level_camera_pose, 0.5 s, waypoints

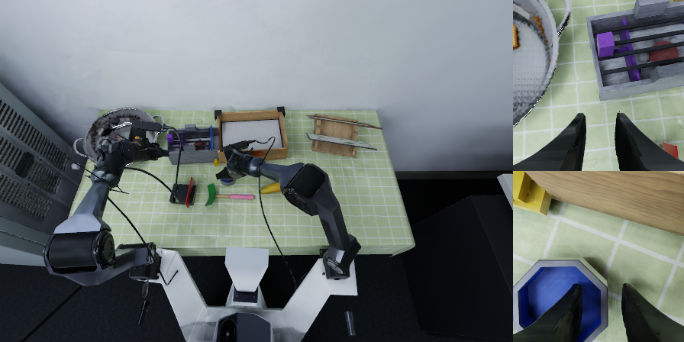R -65 917 465, -11 95 29, 93 -1 36, 26. L -319 755 468, 7 83 56, 99 0 -12, 20. Camera 938, 2 89 46, 100 -2 0
R484729366489595529593499536026 L420689367507583556599500488020

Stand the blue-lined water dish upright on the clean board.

R483729366489595529593499536000
